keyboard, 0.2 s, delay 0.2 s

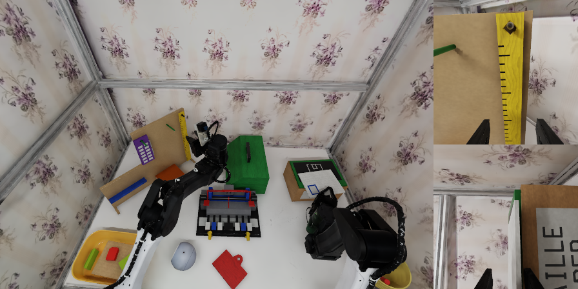R 438 728 440, 56 3 83, 0 100 -4, 26. L -109 618 652, -68 0 73, 73 1 68, 44. Camera 851, 0 72 70, 100 1 0

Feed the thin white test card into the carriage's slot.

-
